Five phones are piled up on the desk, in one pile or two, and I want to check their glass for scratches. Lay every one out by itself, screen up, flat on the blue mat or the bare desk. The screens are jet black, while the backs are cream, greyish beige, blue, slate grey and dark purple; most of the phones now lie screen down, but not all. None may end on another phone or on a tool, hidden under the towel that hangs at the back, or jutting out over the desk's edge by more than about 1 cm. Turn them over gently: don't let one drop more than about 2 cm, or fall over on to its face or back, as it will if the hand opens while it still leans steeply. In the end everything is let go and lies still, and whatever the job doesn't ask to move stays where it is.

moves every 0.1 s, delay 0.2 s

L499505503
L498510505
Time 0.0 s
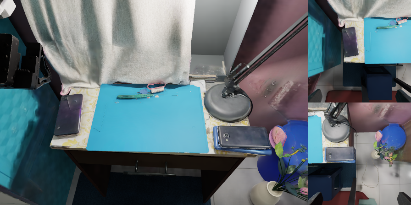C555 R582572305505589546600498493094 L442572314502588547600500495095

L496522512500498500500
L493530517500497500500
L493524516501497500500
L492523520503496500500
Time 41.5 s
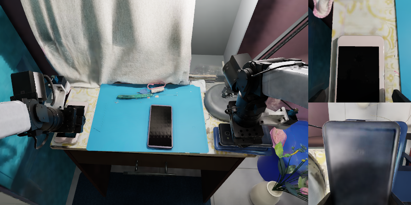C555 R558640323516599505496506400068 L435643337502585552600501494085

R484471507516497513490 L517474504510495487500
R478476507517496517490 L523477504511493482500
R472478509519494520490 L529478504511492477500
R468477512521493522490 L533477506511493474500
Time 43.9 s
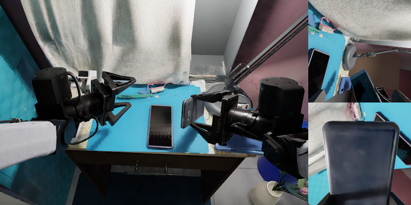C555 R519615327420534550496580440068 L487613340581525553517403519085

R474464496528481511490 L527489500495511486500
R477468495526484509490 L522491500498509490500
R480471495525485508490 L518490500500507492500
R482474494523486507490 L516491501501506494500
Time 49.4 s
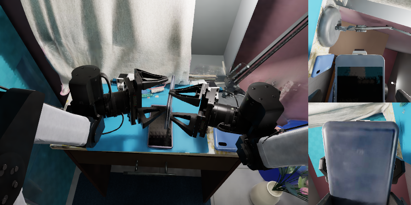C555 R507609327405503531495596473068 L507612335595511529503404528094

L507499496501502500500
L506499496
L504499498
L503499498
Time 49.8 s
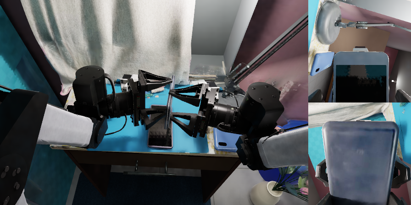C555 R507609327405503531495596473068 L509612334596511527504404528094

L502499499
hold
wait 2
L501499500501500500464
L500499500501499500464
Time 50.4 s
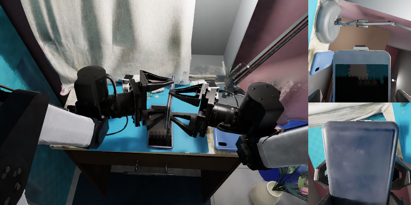C555 R507609327405503531495596473068 L509612334596511526504404528094

L499499501501499500482
L499500500500499500491
L499500500500499500491
L499500500500499500491
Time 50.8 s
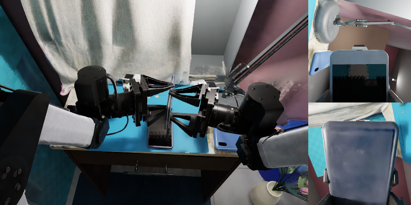C555 R507610327405503531495596473068 L510612334596511526504404527068

R500499500501500500527
R500499500501500500527
R500500500500500500518
R500504500
R500507500496500499500
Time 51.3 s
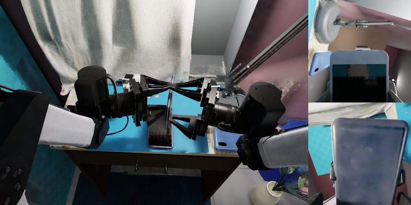C555 R507608327405501531494597477093 L509612334596511527504404527068

R500508500496500499500
R503508499496500499500 L498498500
R506508497495500499500 L497498501
R515508494494501498500 L491499502502499501490
R522509491493502498500 L486501502503498502490
R527511490489505497500 L479504503505495506490
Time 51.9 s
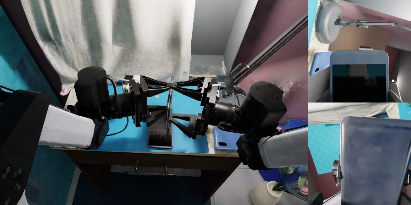C555 R507607327405501531494597477093 L509612334596511527504404527068

R529514492486508496500 L473508504506492510490
R524521492479510495500 L472507504510489514490
R522529494474513494500 L472507505513488517490
R521535497471515493500 L472510505513488521490
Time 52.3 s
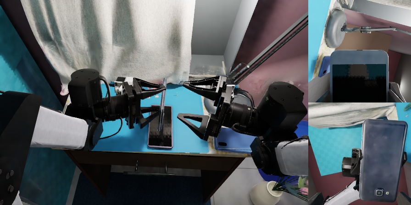C555 R515603324407503537494597475093 L503615335592517534509404525068

R522538498469517492500 L471514506512488523490
R523541498468517491500 L470515506511489525490
R524542497468517490500 L469516505510490526490
R525543497468517489500 L469517504508492528490
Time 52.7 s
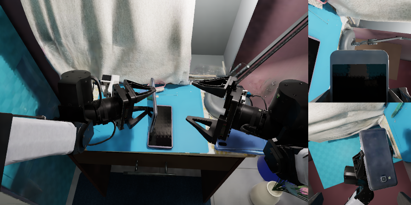C555 R520604324413515548493592460093 L495618336583530547525405516068

R525540497468517488500 L470516504507494529490
R526536497469517486500 L470515504506496529490
R527535495470517485500 L470511506507497529490
R527536493469516484500 L470507508507499530490
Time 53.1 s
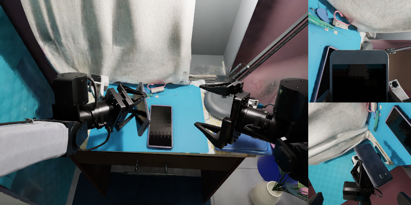C555 R525609325424533556494582443093 L487625337569548555548414514068

R527539490469516484500 L470505508506500530490
R528539488469515483500 L470503508505501530490
R529538486469514482500 L470504506504502530490
R528536485469513481500 L470504505502504530490
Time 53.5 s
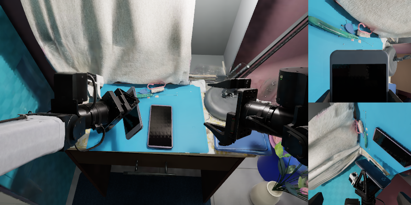C555 R531611327437550559494572431093 L481629338555561557567427513068

R527536483469513481500 L470504505501505530490
R526540480467512480500 L471504505500506530490
R527542478466511479500 L471507504498507529490
R528540477467511478500 L472511502495508529490
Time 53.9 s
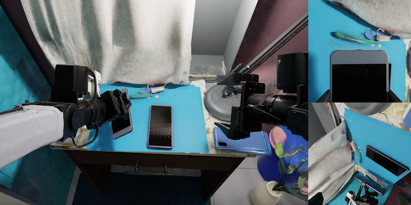C555 R538613328455570555494559420093 L472631340536574557587451509068

R529538476467510478500 L472514501494509529490
R529537473467510477500 L473516500493510528490
R530535473467509477500 L473517500492510528490
R530534471468508476500 L476516500492509524490
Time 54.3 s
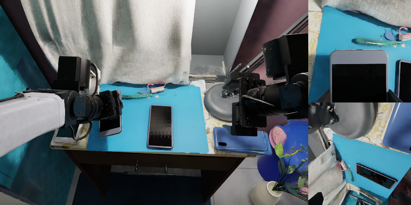C555 R544617329474586543495544410093 L465635341519584551597476504068

R531532470468507476500 L479513500493509521490
R526528469473505481500 L486507499495507514490
R524526469475504483500 L491502500497505509490
R523525469476504484500 L495498500498503505490
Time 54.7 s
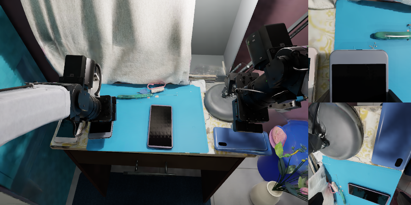C555 R549621330491595531497531405093 L460640341507589545600493498068

R521524472477503484500 L497497501499502504490
R519523473478503486500 L497497501499501503490
R518521472479503487500 L498497501
R518520472480503487500 L498497501
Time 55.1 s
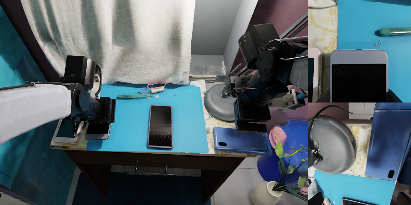C555 R553624329503598521497521402093 L459641341504590544600497496068

R517520473480502488500 L499497501
R516519473480502489500 L499497501
R514517474482502491500 L499497501
R512515474484501492500 L499497501
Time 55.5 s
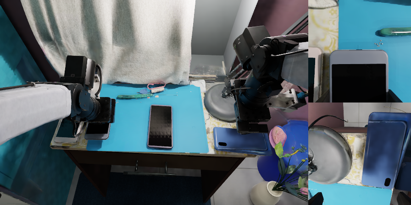C555 R556627328510598515497515401093 L458641341504590544600498496068

R510513473485501493500 L499497501
R509513474485501494500 L499497501
R509513474485501494500
R509513474485501494500
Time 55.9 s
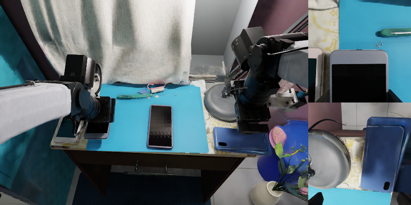C555 R556627328512598514497514401093 L458640341503590544600498496068

R509513475485501495500 L500502499
R509513475486501495500
R508513475486501495500
R508513475486501495500
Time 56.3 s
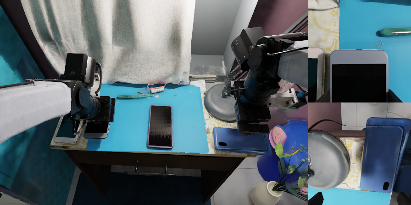C555 R557627328512598513497514401093 L458640341503590543600499495068

R508513475486501495500
R509513475486501495500
R509513475486501495500
R508512476486501495500
R507512477487501495500
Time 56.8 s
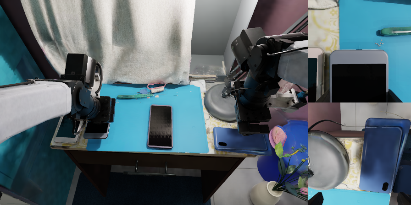C555 R557627328512598513497513401093 L458640341503590543600499495068

R507511478487501496500
R507510479488501496500
R506510479488501496500
R506509479488501496500
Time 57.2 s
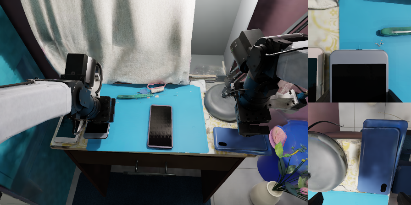C555 R557628327513599511496511401093 L458640341503590543600499495068

R507509479488501496500
R506509480489501496500
R506509480489501496500
R506509480489501496500
R506509480489500496500
R506509480489500496500
R506509480489500496500
R506509480489500496500
R506509480489500496500
R506509481489501497500
R505506484491501498500
R503503489494501499500
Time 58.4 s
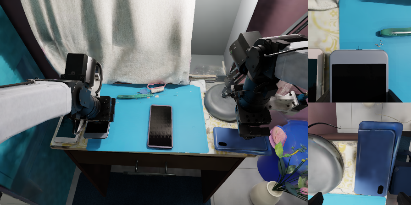C555 R558629325515599506496507400093 L458640341503590543600499495068

R502500492496501499500
R502500494497500499500
R502500494
R502500495
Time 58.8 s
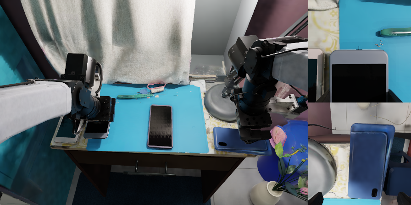C555 R558630323516599503496504400093 L458640341503590543600499495068

R502500495
R502500495
R502500495
R502500495
R501500495
R501500497
R501500498
hold
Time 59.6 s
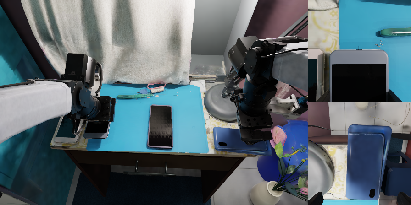C555 R558630322517599502496502400093 L458640341503590543600499495068

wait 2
R500504499500501500500 L500502500
R500507499500502500500 L500504500
R499515497500504500500 L501510500
R497523495500506500500 L501516499
R497529495500507500500 L502519498
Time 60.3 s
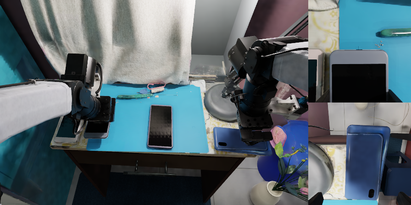C555 R559631322517599501495502400093 L458641342503590544600499495068

R496527497501506500500 L501520496
R496521501502505501500 L501517495
R497517502502503501500 L500511495
R497515503502502501500 L499507494
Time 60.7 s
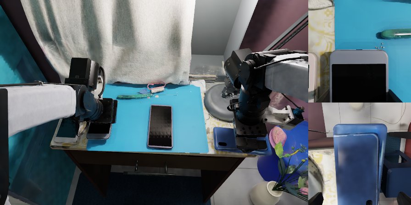C555 R558638319517598498490500400093 L459645342503590544600499494068

R497515501 L499506494
R497513500 L499507492
R498513499 L499507492
R498513499 L499507491
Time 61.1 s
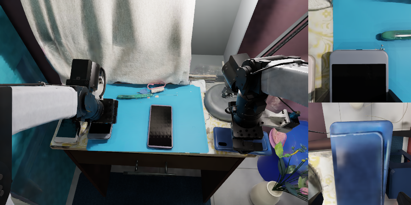C555 R558641320517599499489501401093 L459645343503589545600499494068

R498514499 L499507491
R498511499 L499507491
R498508499 L498507491
R498506499 L499507492
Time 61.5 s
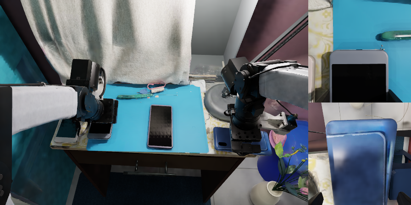C555 R558644320517599499489501401093 L459645343503589545600499494068

R498505498 L499505493
R498505498 L499503495
R498505497 L499504495
R498505497 L499504495
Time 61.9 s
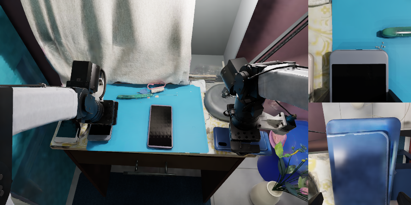C555 R558644321517599500489502401093 L459646342503590544600499494068

R498505497 L499503495
R498505497 L499504495
R498505497 L499504495
R498504498 L499504495
R498502500 L499503495
L499504495
L499503495
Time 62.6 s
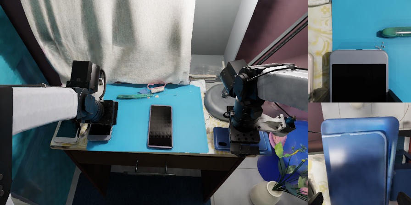C555 R558645320517599500488502401093 L459646342503590544600499494068

L499503496
L499502496
L499502497
L499502497
L499502497
L499502497
L499502497
L499502497
L499502497
L499501498
hold
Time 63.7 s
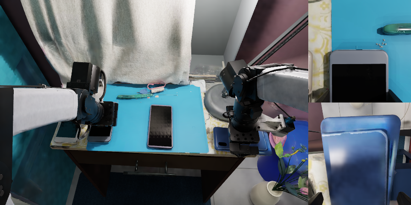C555 R558645320517599500488502401093 L459647341503590543600499495068

hold
hold
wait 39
R500500500500500500470 L500499500500500500518
R500500500500500500470 L500499500500500500518
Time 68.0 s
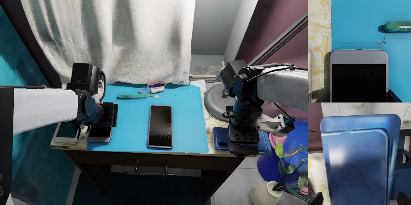C555 R558645320516599500488501401093 L459647341503590543600499495068

R500500500500500500483 L500500500500500500513
R500500499500500500490 L500502499
R500500499500500500490 L500504498
R500500499500500500490 L500504498
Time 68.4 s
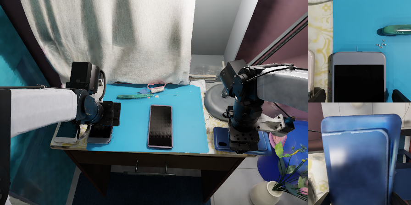C555 R558645320516599500488502401074 L459646342503589545600499495085

L500504498
L500504498
L500504498
L500504498
L500504498
L500504498
L500504498
L500504498
L500504498
R500497500 L500501499
R500495501502500500490 L500499499500500500500
R499488503504500501490 L500491502502500500500
R499480505507500501490 L500483505505500499500
R498471508510500502490 L501474507508500499500
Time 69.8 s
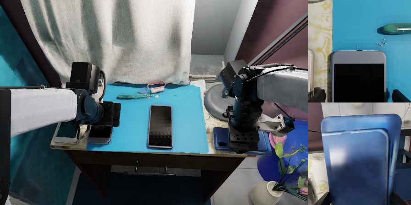C555 R558645320516599500488502401074 L459646341503590544600499495085

R498462513513500503490 L501465510511500498500
R495459515516500505490 L505463510512499495500
R493461514516500508490 L507467508511498492500
R488467512517499512490 L513473505509496486500
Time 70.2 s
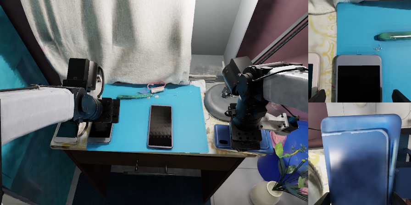C555 R557639321514599508488509401074 L459639343503586550600499495085

R485471512518498516490 L518478503509495481500
R482472513520496519490 L523480501508495476500
R480471515522495521490 L526481500507494473500
R479469519524493522490 L528478502507495471500
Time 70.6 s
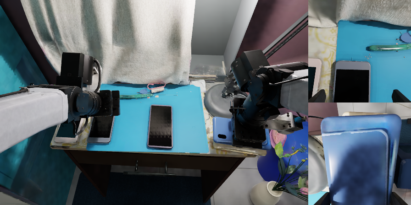C555 R553633319502598519488519403074 L462634344511582556599486500085

R478467521525492522490 L529476502507495470500
R476466523526491522490 L530475502507496469500
R475464523528490522490 L530475502506497469500
R475462524529488521490 L530474502505498469500
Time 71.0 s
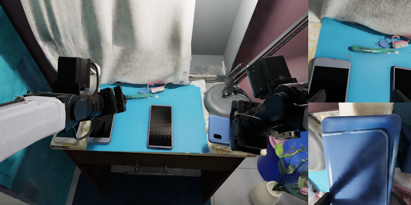C555 R547630319482593532486530406074 L469630343527575560592461506085

R475460524530487521490 L531472502504499469500
R475457526531486520490 L531471502503501469500
R475455526532486520490 L531470501503502469500
R475452525533485519490 L531470500502503469500
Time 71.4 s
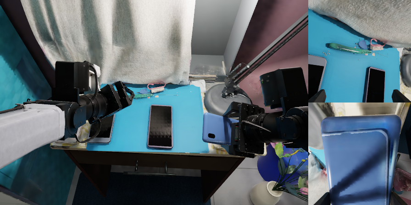C555 R542628319465583543487541410074 L476627343542566562580440510085

R475450524535484518490 L532472498500504469500
R475447524536483517490 L532472498499505470500
R476445523537483516490 L532474497497507470500
R476443522538482516490 L534477495495509471500
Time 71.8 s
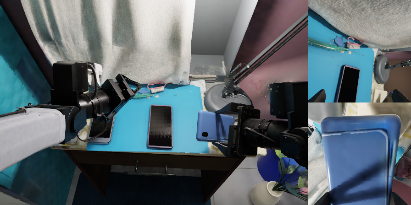C555 R535625320445566551488554417074 L484620344560551562557419511085

R476443520539482515490 L534479494494510471500
R477444518539481514490 L535477493493512472500
R477446517538480512490 L534475493493513473500
R478447515538480511490 L535476492492515474500
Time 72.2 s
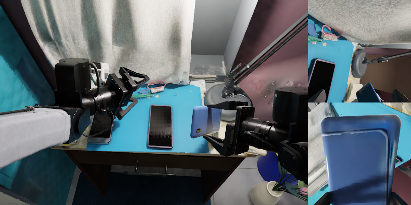C555 R529619322430545555489569428074 L492615344574537556534407516085

R478447512539480510490 L535475493493516475500
R480453509538481508490 L535479493495516478500
R484458507535483507490 L532484492496516482500
R487462506532486505490 L526487492498514486500
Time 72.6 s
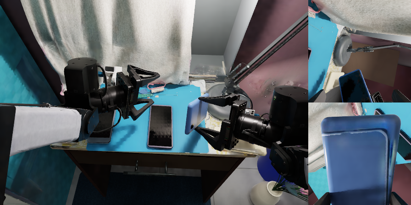C555 R524615324420529552490579440074 L500614342585526545517404524085

R489467504530488504490 L521489493500512489500
R490471503528489503490 L517491494502510491500
R491475503526490503490 L515493494503509493500
R492477502524491502490 L513494494503508494500
